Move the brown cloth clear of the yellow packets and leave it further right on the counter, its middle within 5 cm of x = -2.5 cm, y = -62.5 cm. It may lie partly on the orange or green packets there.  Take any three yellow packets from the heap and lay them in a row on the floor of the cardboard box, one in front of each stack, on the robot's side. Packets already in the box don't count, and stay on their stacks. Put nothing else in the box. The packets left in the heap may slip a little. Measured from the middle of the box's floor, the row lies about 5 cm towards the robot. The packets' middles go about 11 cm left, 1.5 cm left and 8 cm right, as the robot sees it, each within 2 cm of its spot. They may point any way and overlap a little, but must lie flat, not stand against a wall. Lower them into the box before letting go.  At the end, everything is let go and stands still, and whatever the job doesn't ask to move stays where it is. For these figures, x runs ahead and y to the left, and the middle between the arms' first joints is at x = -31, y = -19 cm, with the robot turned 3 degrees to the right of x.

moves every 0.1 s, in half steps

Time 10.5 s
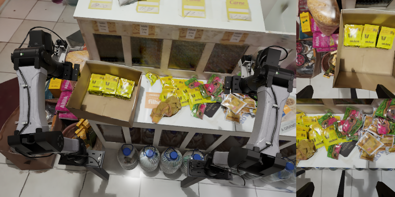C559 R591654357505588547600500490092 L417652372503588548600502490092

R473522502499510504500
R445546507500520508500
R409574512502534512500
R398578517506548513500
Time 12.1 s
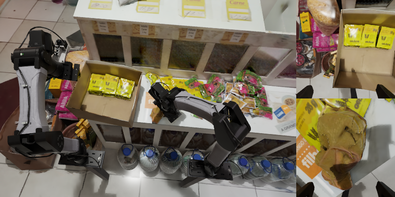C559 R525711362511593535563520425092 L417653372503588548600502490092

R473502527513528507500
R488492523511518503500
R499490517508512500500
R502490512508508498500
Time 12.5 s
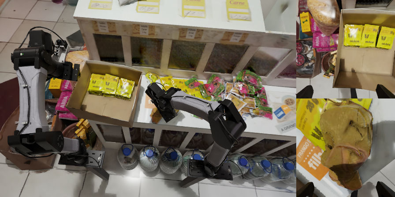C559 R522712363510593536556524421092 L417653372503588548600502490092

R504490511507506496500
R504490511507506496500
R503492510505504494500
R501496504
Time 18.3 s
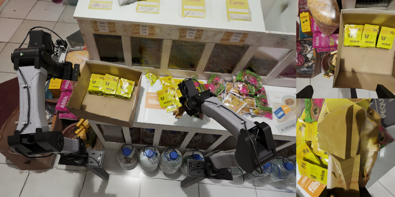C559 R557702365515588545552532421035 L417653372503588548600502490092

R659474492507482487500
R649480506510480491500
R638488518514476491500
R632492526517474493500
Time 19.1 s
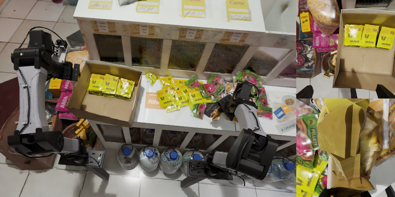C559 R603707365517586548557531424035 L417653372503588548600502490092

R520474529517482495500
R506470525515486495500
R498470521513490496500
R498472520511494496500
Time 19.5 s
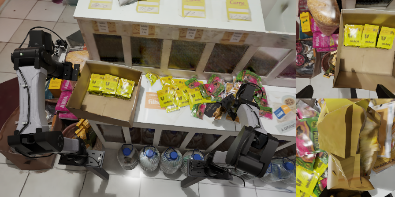C559 R605707366515585551561533428035 L417653372503588548600502490092

R499474517510496497500
R500474515510498497500
R500474515510498497500
R500476515510498497500
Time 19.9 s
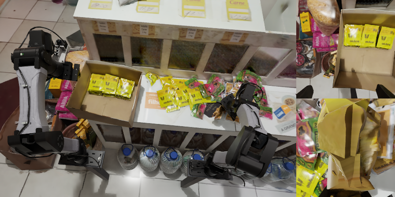C559 R605706367515584552562533429035 L417653372503588548600502490092

R500476513508498498500
R501478510508500498500
R502482506
R501490502
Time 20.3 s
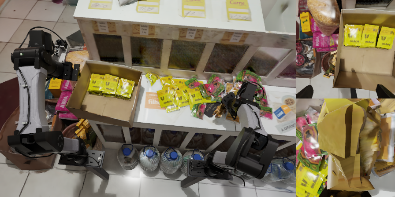C559 R605703368516582555562535430035 L417653372503588548600502490092

hold
hold
hold
R499524498
R499544498
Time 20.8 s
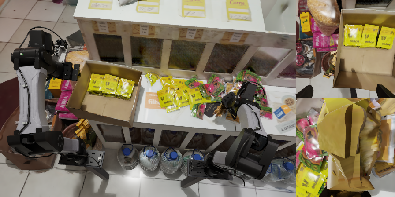C559 R606703369516582556562535430035 L417653372503588548600502490092

R499566496
R497588490492502502500
R497588490490502503500
R498578492492502502500
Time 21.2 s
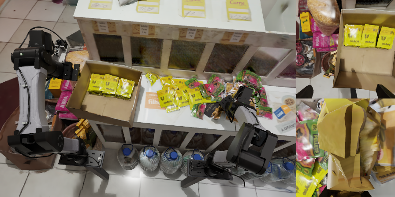C559 R606711369516581556562536430035 L417653372503588548600502490092

R498554492496502501516
R497540490496502501516
R496532489494502502509
R495532485492502502500
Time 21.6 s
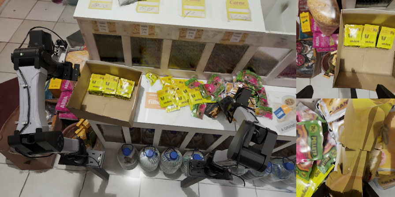C559 R606713370517580558563537431050 L417653372503588548600502490092

R495536483490502503500
R495532483490502503500
R493528483491502505519
R493524483491502505519
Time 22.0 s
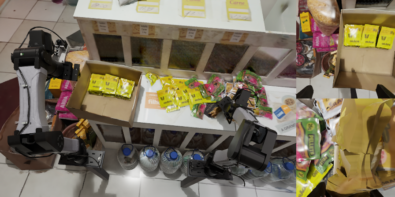C559 R606715370517580557563536431058 L417653372503588548600502490092

R494522487493502504510
R498508492
hold
hold
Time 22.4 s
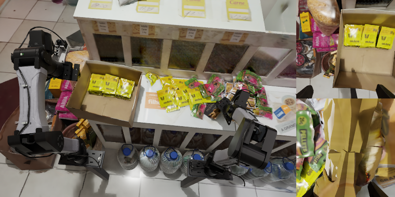C559 R605717368515582555562535430068 L417653372503588548600502490092

hold
hold
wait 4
R496480487499500498523 L534510500499498496500
R494464475499500498523 L567518500496498495500
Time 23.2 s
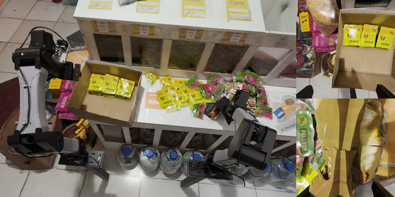C559 R605717368515582555561535429079 L418653372503588547600501490092

R491446465499500498512 L613532500494496489500
R490444461 L632536500496488487500
R485436465492490496500 L639536502500480485500
R485424471489480493500 L638536507499474484500
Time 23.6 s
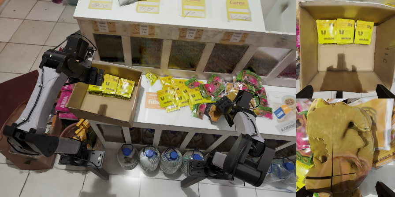C559 R603708362515582555562535430091 L444660370512590541599494484092

R479386481488460483500 L636536514499470484500
R470362484486444477500 L641544521497470484500
R460348481483434472500 L645548522497472484500
R452352475478428471500 L646546519498472482500
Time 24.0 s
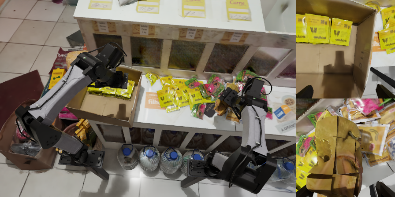C559 R602688362515582556577526441091 L466666369515591538599488489092

R448364468475426472500 L648542518498474482500
R449376464471428474500 L651534522500474481500
R456402466469436476500 L657530526502476479500
R458420467471442480500 L657532526503478476500
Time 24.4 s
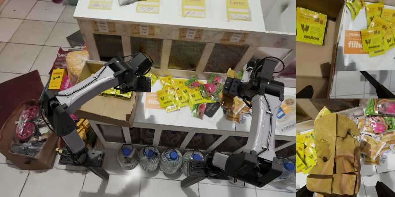C559 R595661360509583554595509471091 L494677370519592534598481498092

R469446468474454483500 L646552532501480477500
R476460472479462488500 L638570538501480477500
R486482477484474490500 L620592548499482477500
R493494485487484493500 L609602554499486477500
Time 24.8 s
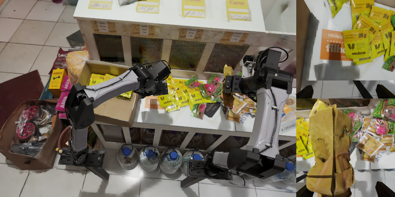C559 R592655357505587549599502486091 L513691374522592533596474506092

R496500493492490496500 L592596553501488477500
R497498499495492497500 L580592546500492479500
R499496503499494496500 L561576533498494482500
R499494504499494496500 L548564525498496486500
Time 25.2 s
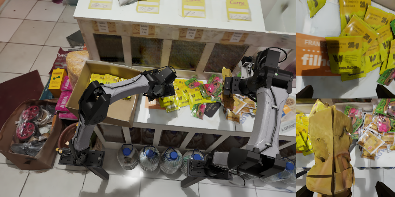C559 R591655356505588547599501488091 L524705380528590534594467510092

R501494504 L531540513497498490500
R501496504 L519524507498500492500
L511516503
L507516502
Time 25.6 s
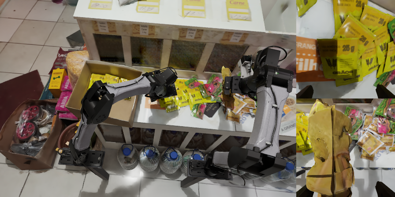C559 R591655356505588547599500490091 L527707382531588535593464510092

L502518499
L500518500
L500518500
L500514500
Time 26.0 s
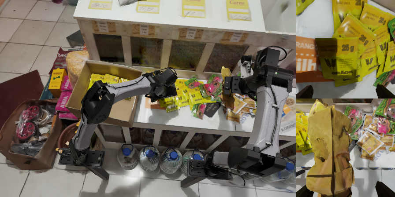C559 R591655356505588547599500490091 L527708381532589534592463510092

L498512501
L498506501
hold
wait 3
R509526501503514501500
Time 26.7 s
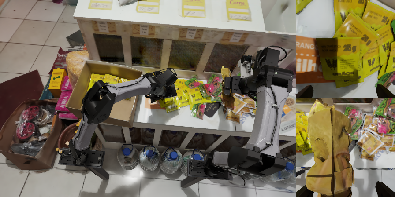C559 R591655356505588547599500490091 L527709381531589533592463511092

R516552505504530501500
R523580507506546500500
R530584516514556498500
R537578524519562494500
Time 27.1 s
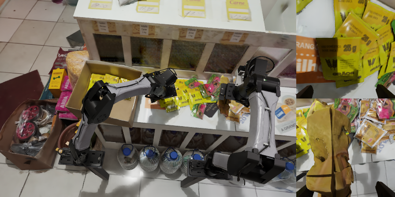C559 R592669354512591540596499473091 L527709381531589533592463511092

R543576530523566493500
R546574532525568492500
R546576532525570492500
R545574530527570492500
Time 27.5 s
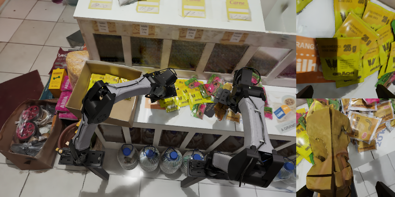C559 R596685356525590536585498447091 L527709381531589533592463511092

R545574530527570492500
R546578527525570492500
R544582526523568493500
R538572522521558493500
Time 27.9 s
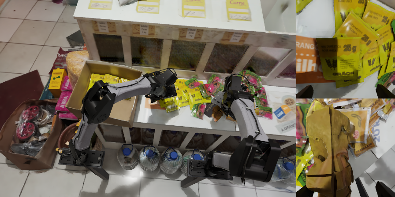C559 R600699358537588531566499425091 L527709381531589533592463511092

R531558518521548493500
R526544515518534492500
R521544512515522493500
R517548507511514494500
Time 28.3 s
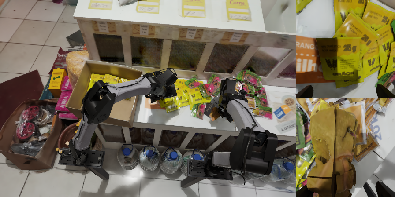C559 R602707360542586529555502416091 L527709381531589533592463511092

R514550504509510495500
R513550502507508496500
R513550502507508496500
R513550502507508496500
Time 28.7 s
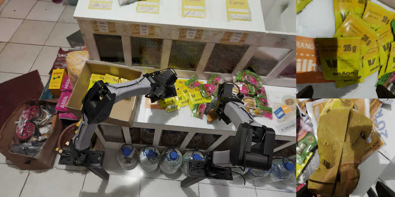C559 R602714360542586530554502416091 L527709381531589533592463511092

R513550500507508496500
R513534500507508496500
R513518500507508496500
R510508499505508494500
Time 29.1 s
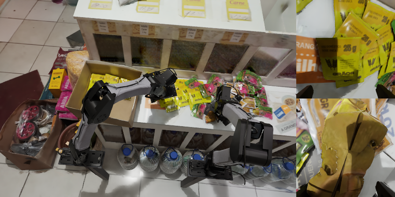C559 R602718361543585531554503416091 L527709381531589533592463511092

R511508494503508495500
R512510492503508495500
R510510493503506497500
R508510491501506497500
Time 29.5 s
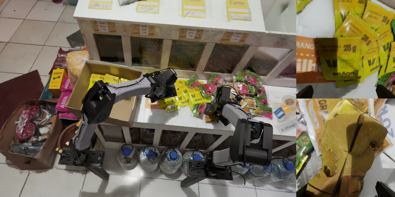C559 R603719361544584531553504415091 L527709381531589533592463511092

R506506494
R503502497
R501502497
R501502496
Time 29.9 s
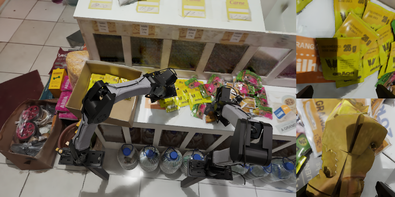C559 R604719361545584531552504415091 L527709381531589533592463511092

R501502497
R499502498
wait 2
R498502501496500508500
R495502506492500515500
R492500509488502521500
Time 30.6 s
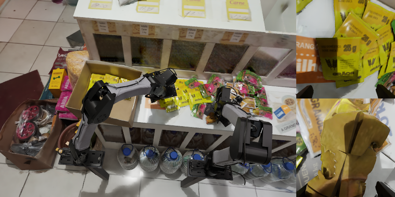C559 R604720361544585529551503414091 L527709381531589533592463511092

R488496514488502527500
R483494512487500531500
R479498507485500534500
R476500503484500534500
